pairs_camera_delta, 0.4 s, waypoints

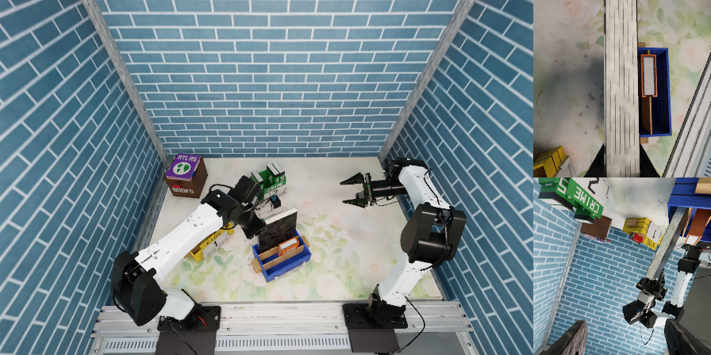R 274 52 797, -93 14 33, 1 94 -35, 64. L -13 170 766, 47 45 76, 44 62 -65, 20. Camera 895, 1 -65 -76

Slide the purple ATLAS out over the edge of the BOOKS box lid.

R: position x=+0 y=+0 z=+0 rotation rx=-0.2 ry=-0.4 rz=+0.1 grip=+1 | L: position x=-1 y=-6 z=+0 rotation rx=+1.1 ry=-1.0 rz=-0.2 grip=+13
